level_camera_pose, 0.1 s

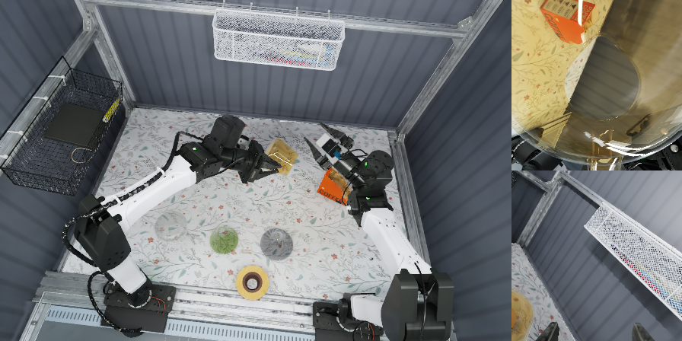R 174 599 498, -65 -12 75, 66 -57 49, 51. L 73 673 438, 87 48 12, 40 -83 39, 13. Camera 956, 2 84 54, 100 -3 0
R544650374435488575566443549051 L518668360587548512540417539013

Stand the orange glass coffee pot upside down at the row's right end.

R554656371447509585579467552052 L530681355577561519560421509000
